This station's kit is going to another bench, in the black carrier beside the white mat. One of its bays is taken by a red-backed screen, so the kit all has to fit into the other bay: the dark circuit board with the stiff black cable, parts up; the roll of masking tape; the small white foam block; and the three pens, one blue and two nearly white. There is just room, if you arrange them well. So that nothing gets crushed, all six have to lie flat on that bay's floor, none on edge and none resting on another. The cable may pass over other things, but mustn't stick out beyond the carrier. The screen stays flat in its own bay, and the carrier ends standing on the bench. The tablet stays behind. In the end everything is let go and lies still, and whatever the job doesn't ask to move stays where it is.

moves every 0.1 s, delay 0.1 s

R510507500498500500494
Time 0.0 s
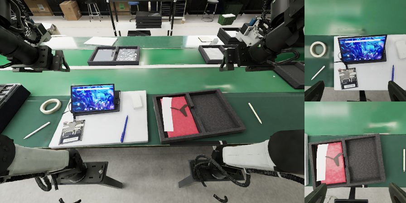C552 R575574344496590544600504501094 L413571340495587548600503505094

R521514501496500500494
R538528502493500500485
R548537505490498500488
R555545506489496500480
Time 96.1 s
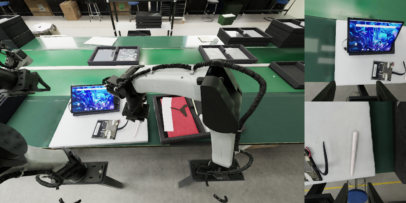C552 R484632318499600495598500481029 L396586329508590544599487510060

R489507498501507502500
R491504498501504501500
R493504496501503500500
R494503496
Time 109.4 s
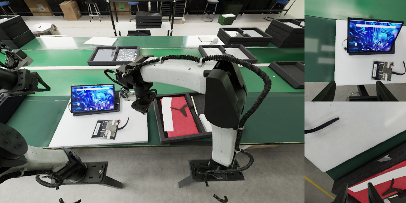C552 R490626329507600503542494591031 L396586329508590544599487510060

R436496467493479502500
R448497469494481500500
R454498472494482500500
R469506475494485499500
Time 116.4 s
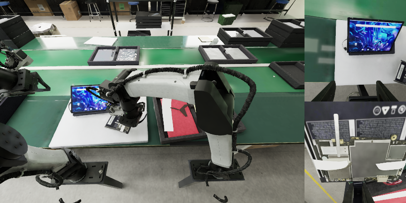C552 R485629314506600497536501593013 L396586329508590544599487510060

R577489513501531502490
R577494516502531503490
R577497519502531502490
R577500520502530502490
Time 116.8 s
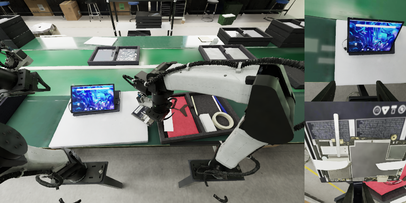C552 R516626320504600495568501573013 L396586329508590544599487510060

R577501520502528502490
R577502522502527501490
R577502523501525501490
R574503526501523501490
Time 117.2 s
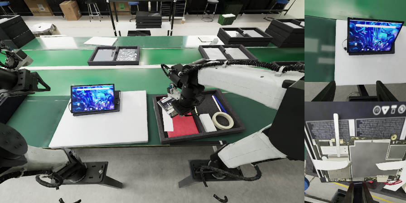C552 R542627328502600495591501542013 L396586329508590544599487510060

R573503526501521501490
R566503526501518500490
R559504527500516500490
R550505529500513500490
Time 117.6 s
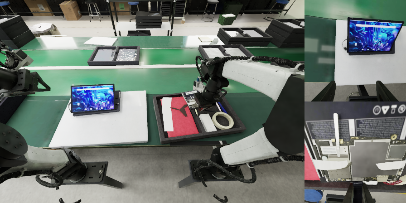C552 R565628335500600494599501514013 L396586329508590544599487510060

R545505531502512500490
R534511524502508500490
R525517519502505500490
R514520512
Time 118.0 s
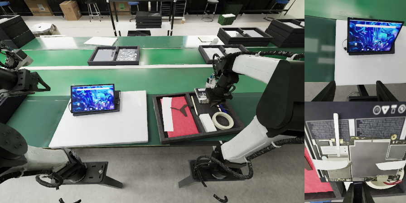C552 R577630342499600495600501500013 L396586329508590544599487510060

R508519509
R505515505
R503512500
R503509499
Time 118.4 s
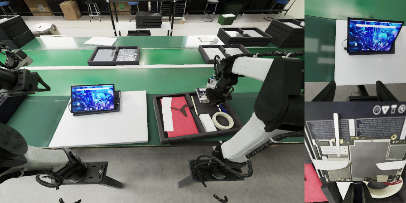C552 R579634345499600498600501499013 L396586329508590544599487510060

R503508498498498501490
R503507497497498501490
R503508497497498501490
R502506497
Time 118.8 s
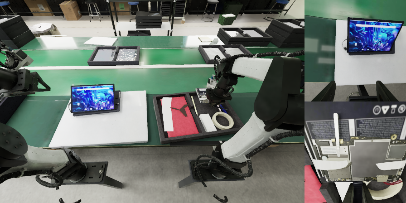C552 R579635345499600497600501499013 L396586329508590544599487510060

R500503498
hold
hold
hold
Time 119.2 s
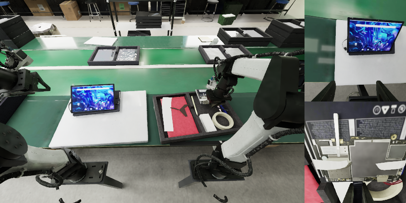C552 R579636345499600496600501501013 L396586329508590544599487510060

R501506495500498500490
R503511490500497500490
R503517492500497500490
R503518499502498499490
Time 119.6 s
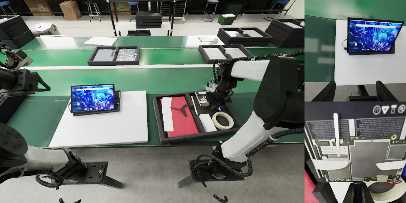C552 R580639342499600494600501502013 L396586329508590544599487510060

R502516506504498499490
R502517509504499499490
R502514507
R502511507
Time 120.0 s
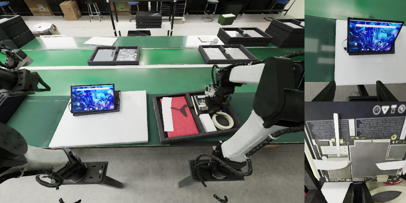C552 R580646342499600494600501504013 L396586329508590544599487510060

R502506505
R501503504
R501501503
hold
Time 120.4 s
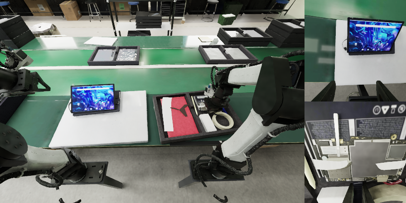C552 R580647343499600496600501504013 L396586329508590544599487510060

hold
hold
R500500501500500500514
R500500500500500500508
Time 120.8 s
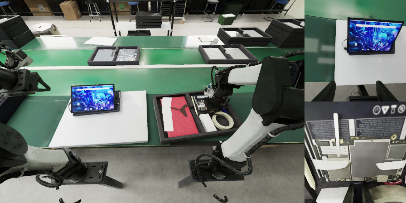C552 R580647343499600496600501504013 L396586329508590544599487510060

R500499500500500500505
hold
hold
hold
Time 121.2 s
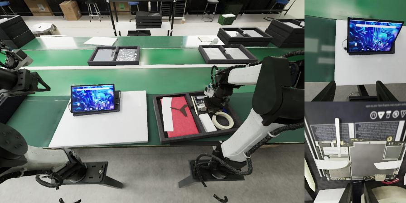C552 R581647344499600497600501504020 L396586329508590544599487510060

hold
R499485501
R497471503
R495445504501500500505
R493425503503500499505
R493415486511501497532
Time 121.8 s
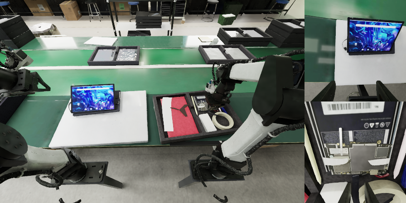C552 R581637348500600500600500504024 L396586329508590544599487510060

R492415469517501496529
R493427456519501495538
R495441454519501495524
R497460459515501496516
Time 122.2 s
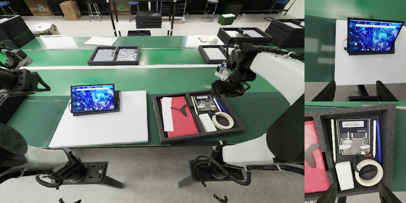C552 R580612343504597523600495504070 L396586329508590544599487510060

R499469466512501496500
R501477475509501497500
R501482481507500497500
R501491487504500498500
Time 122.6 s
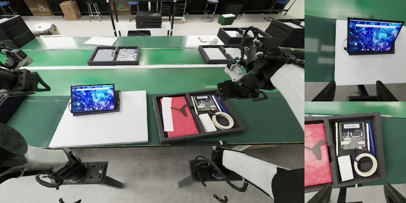C552 R580600333508592538600491501079 L396586329508590544599487510060

R500496492
R500499494
R500500495
R500500495
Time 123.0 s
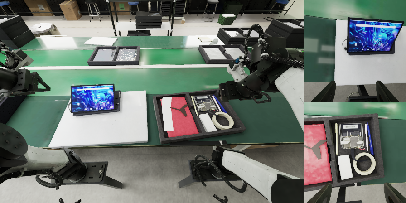C552 R580599333508592539600490502079 L396586329508590544599487510060

R500499496
R500498496
R500498498
hold
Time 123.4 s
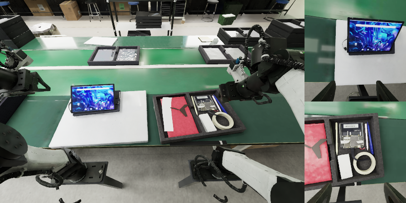C552 R580599332509591540599490502079 L396586329508590544599487510060

hold
hold
hold
hold
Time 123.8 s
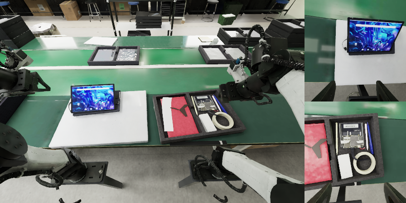C552 R580599331509591540599490502079 L396586329508590544599487510060

hold
hold
hold
hold
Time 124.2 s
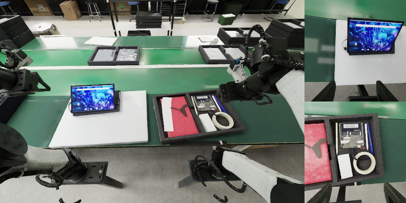C552 R580599331509591540599490502079 L396586329508590544599487510060

hold
hold
hold
hold
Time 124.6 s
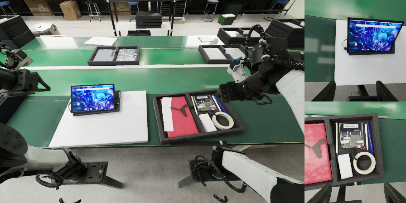C552 R580599331509591540599490502079 L396586329508590544599487510060

done
